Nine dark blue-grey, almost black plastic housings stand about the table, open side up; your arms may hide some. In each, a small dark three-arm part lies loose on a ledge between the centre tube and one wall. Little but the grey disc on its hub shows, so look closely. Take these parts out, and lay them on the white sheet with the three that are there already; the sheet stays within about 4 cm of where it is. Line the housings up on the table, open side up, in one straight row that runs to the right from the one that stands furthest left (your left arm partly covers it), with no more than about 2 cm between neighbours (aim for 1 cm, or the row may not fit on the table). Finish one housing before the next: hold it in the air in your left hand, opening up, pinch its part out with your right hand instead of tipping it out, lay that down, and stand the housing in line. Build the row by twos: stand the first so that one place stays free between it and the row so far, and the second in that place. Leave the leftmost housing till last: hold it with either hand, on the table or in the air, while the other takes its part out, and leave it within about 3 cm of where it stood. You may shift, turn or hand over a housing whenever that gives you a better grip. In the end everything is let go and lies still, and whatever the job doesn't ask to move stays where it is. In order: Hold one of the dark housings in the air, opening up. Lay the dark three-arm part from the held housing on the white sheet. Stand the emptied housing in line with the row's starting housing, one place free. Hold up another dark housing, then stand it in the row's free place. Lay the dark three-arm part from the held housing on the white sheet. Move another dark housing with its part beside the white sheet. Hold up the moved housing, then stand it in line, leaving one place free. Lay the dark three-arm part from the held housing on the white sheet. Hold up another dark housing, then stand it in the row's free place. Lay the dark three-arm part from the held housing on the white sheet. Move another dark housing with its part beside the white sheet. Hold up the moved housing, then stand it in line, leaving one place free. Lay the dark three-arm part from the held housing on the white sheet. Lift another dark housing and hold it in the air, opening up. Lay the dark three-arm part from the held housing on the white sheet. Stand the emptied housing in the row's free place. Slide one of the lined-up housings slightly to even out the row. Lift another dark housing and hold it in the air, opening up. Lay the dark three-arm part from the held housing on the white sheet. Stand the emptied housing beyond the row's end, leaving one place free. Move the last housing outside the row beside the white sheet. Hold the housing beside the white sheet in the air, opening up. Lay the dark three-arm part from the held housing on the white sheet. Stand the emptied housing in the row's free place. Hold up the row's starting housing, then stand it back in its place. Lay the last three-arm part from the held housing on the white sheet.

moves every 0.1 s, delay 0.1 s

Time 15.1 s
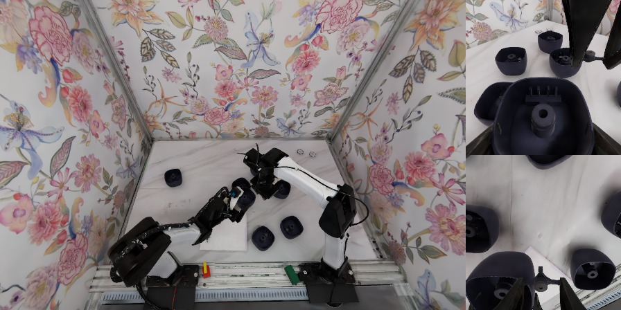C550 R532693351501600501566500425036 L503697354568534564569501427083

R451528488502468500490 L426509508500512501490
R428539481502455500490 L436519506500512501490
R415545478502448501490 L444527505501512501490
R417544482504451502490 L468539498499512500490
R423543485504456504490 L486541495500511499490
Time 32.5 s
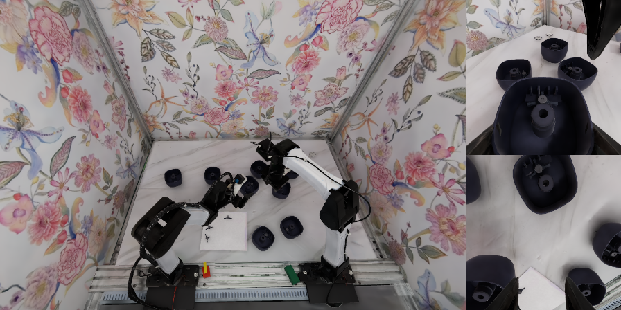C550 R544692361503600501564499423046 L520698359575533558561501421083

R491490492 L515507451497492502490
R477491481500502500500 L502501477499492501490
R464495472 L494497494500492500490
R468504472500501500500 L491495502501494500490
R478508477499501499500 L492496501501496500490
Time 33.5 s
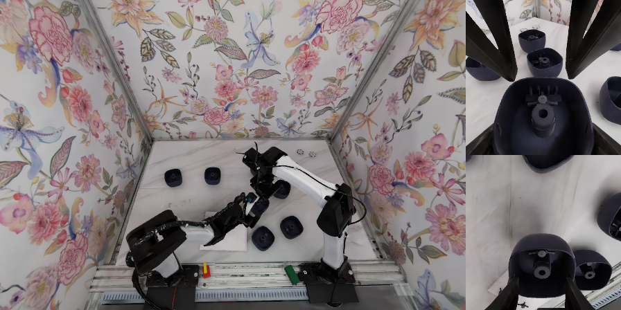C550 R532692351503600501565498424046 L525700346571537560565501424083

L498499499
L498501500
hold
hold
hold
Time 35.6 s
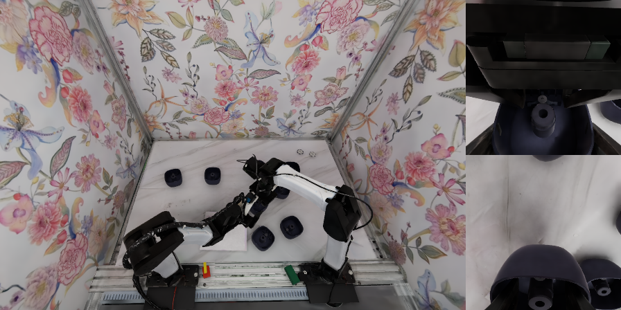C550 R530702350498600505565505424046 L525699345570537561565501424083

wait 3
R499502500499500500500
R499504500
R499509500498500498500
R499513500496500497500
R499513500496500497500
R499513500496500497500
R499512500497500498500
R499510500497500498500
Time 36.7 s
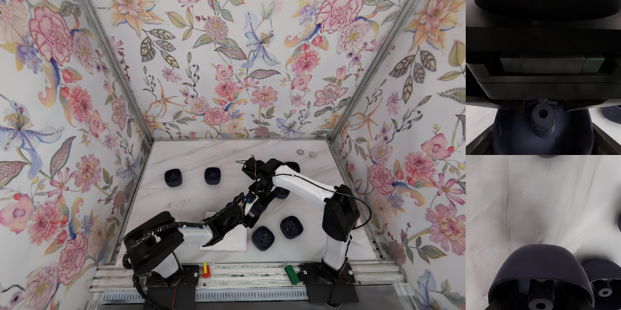C550 R530703350499600504566504425046 L525699345570537561565501424083

R499510500497500498500
R499508500498500498500
R499504501
hold
R499499502 L501498500
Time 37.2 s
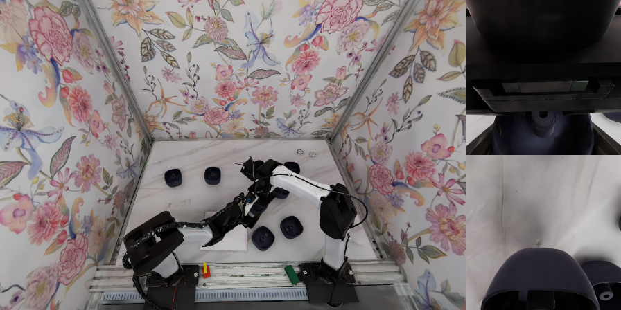C550 R530705349500600502566501425046 L524700345570537561565501424083

R499499502 L501498500
R499499502500500500492 L501498500
R500499501500500500492
R501500500500500500485
R502500499500500500489
R502500499500500500492
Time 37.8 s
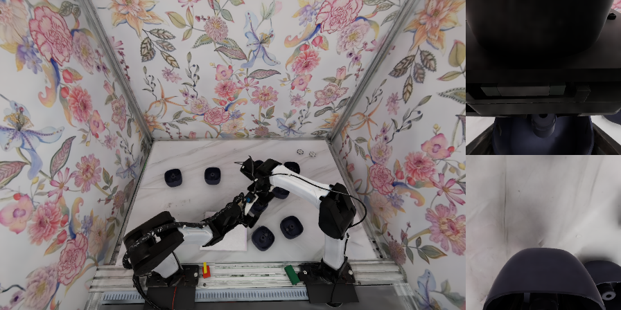C550 R529705350500600503566502425036 L525699346570537561565501424083

R502500499500500500492
R503498498499500500492
R503497498
R504489496499500499490
R504480494
R504470496
R504464498
R506467500
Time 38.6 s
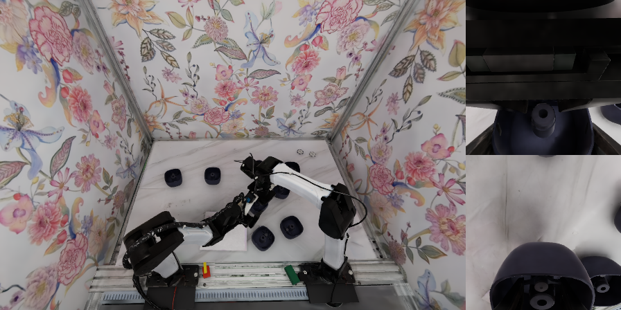C550 R529699350500600503566502425036 L525699346570537561565501424083

R508474501
R509484500499499499490
R509492501
R507497500
R505497499
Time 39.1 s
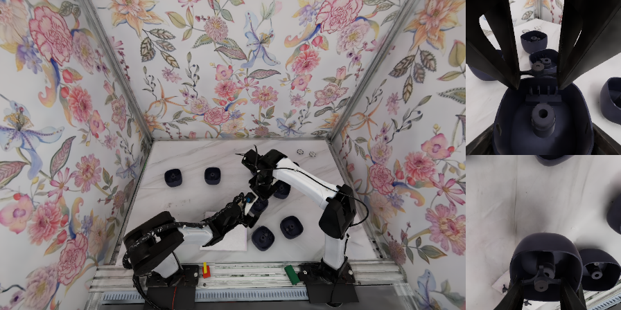C550 R530693351500600503566502425036 L525699346570537561565501424083

R503497499
R503498499
R502497500
R502497500
R502497500
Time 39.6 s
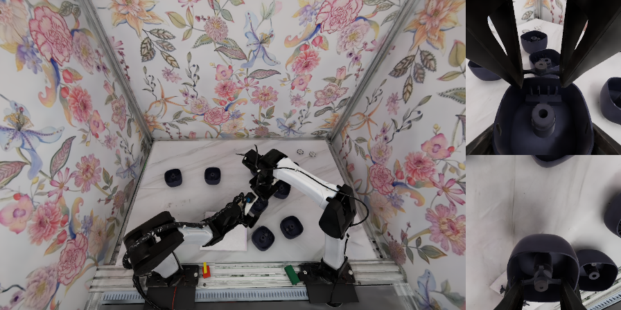C550 R531693351500600502566501425036 L525699346570537561565501424083

hold
hold
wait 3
L498501502500502500490
L495501504500503500490
R499499500 L481504515498506501490
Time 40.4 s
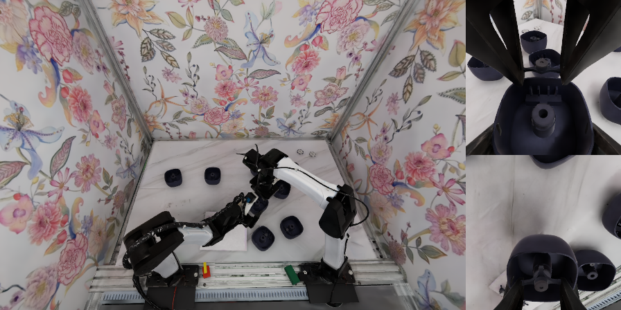C550 R531693351500600502567501425036 L525699346571537560565501424083

L466507527498508502490
R494501499501497501490 L447500536496512504490
R490504498501494501490 L439494535494519506490
R469515488501481501490 L435491531493527507490
R451527479501470500490 L438489528493533506490
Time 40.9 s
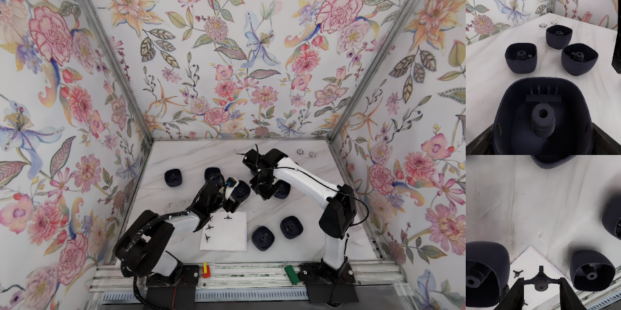C550 R530693350500600502569502428036 L499696366571541557563500422083

R428542467501457499490 L438500520491537507490
R417556462500450497490 L439513513487538508490
R419561466500452497490 L438517508485538507490
R424559471501456499490 L437512506484537505490
R446555482502469501490 L434508513486535504490
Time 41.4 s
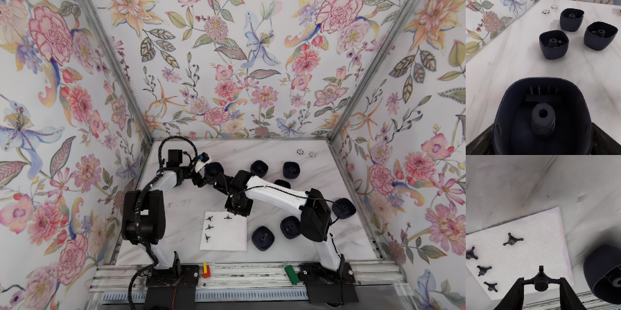C550 R501710334501600502598499479036 L472693387578553534537505407083

R465553490502480501490 L428506522488532503490
R485545496501490500490 L437512520490526501490
R497541498500496498490 L449518513491520500490
R501533498499498497490 L470519494489514497490
R501526499499499497490 L492515475486510496490
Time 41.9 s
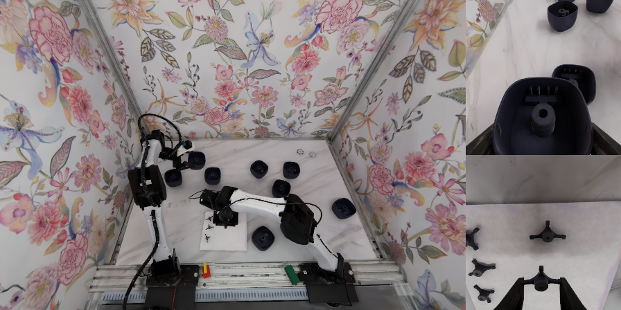C550 R493722331499600503600501495036 L448696406577560519515512402083

R501521499499499497490 L507505468485507495490
R502519498499499497490 L511499477489505495490
R503519498499499497490 L509501483490503495490
R503519498499499497490 L507503485490501495490
R503517497499499497514 L505504488491500495490
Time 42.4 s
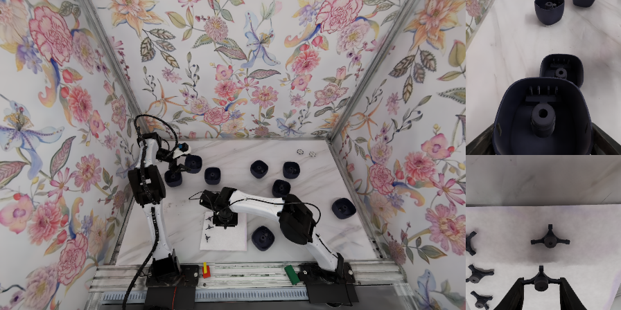C550 R493724331499600502600501495036 L448697401579560511510506401083

R503511498500499497511 L505503491492500496490
R502504499500500499507 L504505493494500497490
L503504497497500497490
R503494500500500499500 L502510500
R504489498 L501517501501499498490
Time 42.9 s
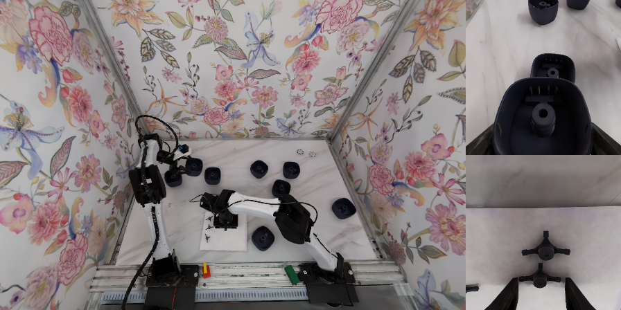C550 R494728331502600501600498496047 L449699399580560507509500400083

R506472502500497498500 L501529501
R507456506501495499500 L501534503
R515445525504488501500 L500530505503499499490
R525443542506483503500 L500528505503499499490
R542454562508478503525 L501520504
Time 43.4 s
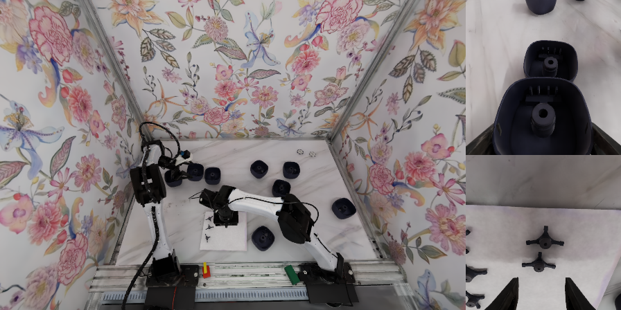C550 R497720335503600502600497505047 L449710398580559506509498400083

R550462575510473504525 L501513502501499499490
R554474578511470504538 L501506503
R554482576510467504526 L501503502
R550485574510466505513 L501502501500499499515
R547484574510465506500 L501502501500499499515
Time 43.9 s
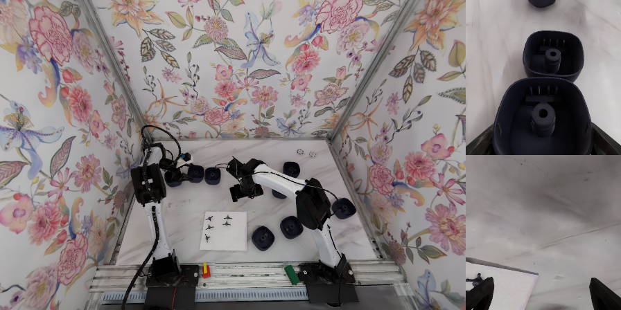C550 R521715366499600508595498531095 L449713398580559507509499400086

R545483572510466508500 L502502500500499499511
R543483572510466509500 L502502500
R534485566509471509500 L501497499
R526490559508475508500 L501490500499499499500
R512495537505482506500 L504474500501498499500
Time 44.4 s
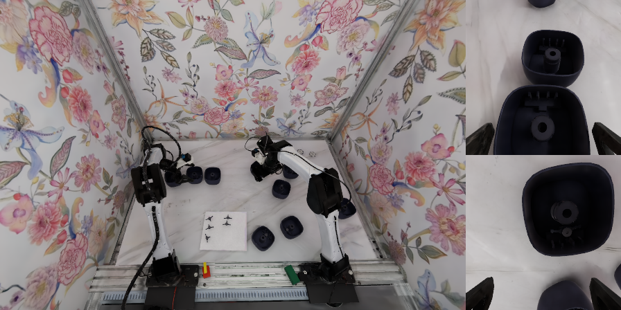C550 R544712395490598517582499557095 L449714398581558507509498400096

R500495519503488505500 L507460500502496498500
R491493506501492505500 L523455488505493496500
R489491503501495505500 L537452476507489495500
R490492502501497505500 L553459462509487493500
R491494501500498504500 L560466464512484492500
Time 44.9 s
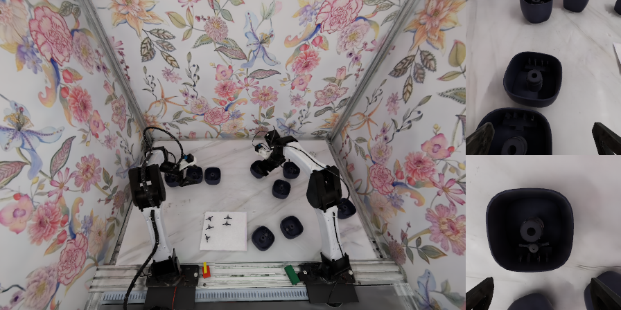C550 R546712400487598517577499564095 L460705386583555511517494402096

R492494501500498504500 L562473464512482491500
R492494501500498504500 L561476467512480490500
R493494501500499504500 L560473471514479489500
R495496500 L560470473516477488500
R497498500 L560477470516476487500
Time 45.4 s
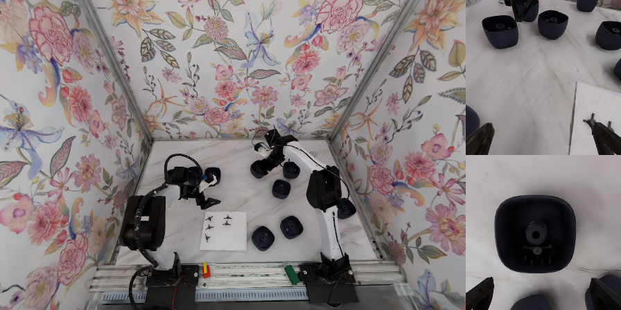C550 R545710400484597517576501565095 L488705357585547522529492405096

L560481468516476486500
L547489479515478488500
L533492492513481489500
L514483515513482490500
L504480524512485492500
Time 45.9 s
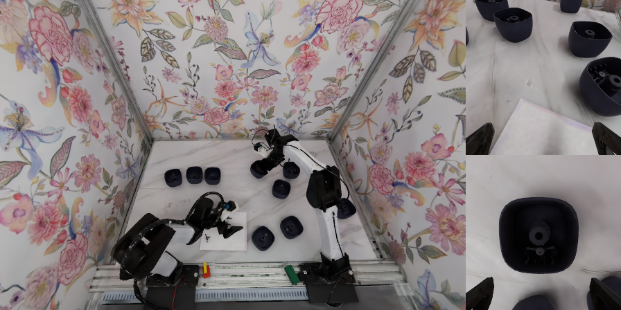C550 R544710400483597517576502565095 L507713336584545529536493407096

L500476524512488493500
L500478519510491494500
L499482516508493495500
L498484515508494496500
L498485514508494497500
